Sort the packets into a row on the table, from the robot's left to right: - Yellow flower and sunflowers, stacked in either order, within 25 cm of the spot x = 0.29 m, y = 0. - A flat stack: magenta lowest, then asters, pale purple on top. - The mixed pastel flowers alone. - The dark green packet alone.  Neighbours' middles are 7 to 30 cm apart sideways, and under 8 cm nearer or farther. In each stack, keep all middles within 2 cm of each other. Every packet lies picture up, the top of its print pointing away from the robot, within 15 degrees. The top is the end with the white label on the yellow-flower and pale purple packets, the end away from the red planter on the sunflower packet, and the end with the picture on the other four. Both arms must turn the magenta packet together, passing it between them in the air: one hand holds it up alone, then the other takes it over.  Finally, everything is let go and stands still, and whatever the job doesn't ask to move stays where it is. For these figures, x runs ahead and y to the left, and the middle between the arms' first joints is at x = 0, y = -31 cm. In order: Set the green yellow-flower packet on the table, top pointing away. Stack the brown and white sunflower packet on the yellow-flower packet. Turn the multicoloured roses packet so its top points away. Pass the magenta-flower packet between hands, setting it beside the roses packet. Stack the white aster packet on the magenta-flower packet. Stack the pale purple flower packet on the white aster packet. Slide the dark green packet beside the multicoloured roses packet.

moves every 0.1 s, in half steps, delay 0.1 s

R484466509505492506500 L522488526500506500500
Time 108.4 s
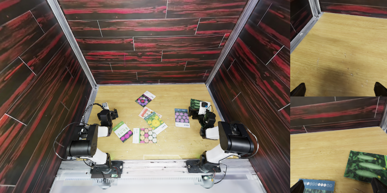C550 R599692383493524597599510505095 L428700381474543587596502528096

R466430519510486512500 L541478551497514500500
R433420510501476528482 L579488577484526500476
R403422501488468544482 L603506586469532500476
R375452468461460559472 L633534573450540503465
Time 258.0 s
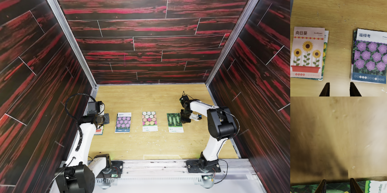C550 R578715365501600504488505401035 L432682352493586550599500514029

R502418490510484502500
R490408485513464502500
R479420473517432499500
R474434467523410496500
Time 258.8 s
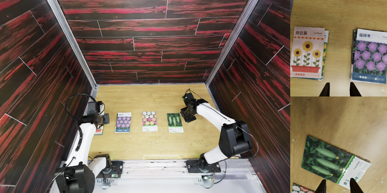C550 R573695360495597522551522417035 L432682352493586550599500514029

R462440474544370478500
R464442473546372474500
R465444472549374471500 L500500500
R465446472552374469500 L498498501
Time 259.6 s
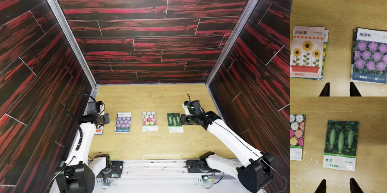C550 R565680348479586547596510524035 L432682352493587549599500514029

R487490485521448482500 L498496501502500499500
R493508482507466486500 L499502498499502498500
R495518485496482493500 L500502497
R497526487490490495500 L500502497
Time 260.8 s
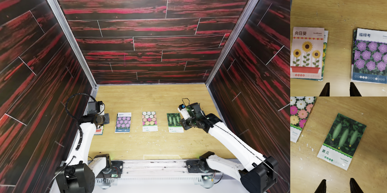C550 R565682345480588543590499544035 L432683352493587549599500513029

R495500497504496505500
R494498500504498505500
R493494501504498505500
R494492502504498505500
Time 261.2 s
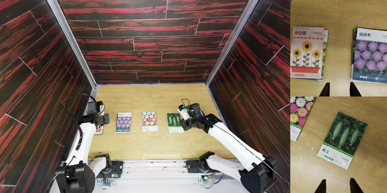C550 R565683345480589542590499544035 L432683352494587549599500513029

R494492502505498506500
R494492502504498505500
R494492502504498505500
R494492502504498505500
R494492502504498505500
R494492502504498505500
R494492502504498505500
R494492502504498505500
R497494503505498503500
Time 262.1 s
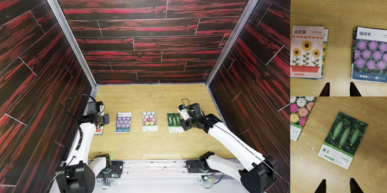C550 R565683345479589542589500545035 L432683351494587549599500513029

R497494503505500503500
R497496503
R498498504
R498500504
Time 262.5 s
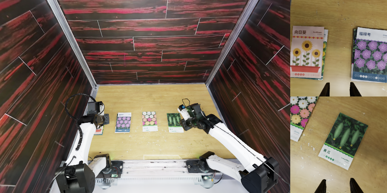C550 R564682345479588543589500545035 L432683351494587549599500513029

hold
hold
hold
hold
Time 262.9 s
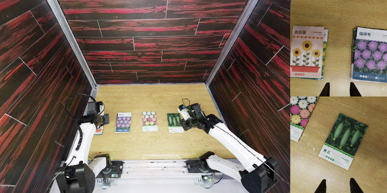C550 R564682345479588543589500545035 L432683351494587549599500513029

done
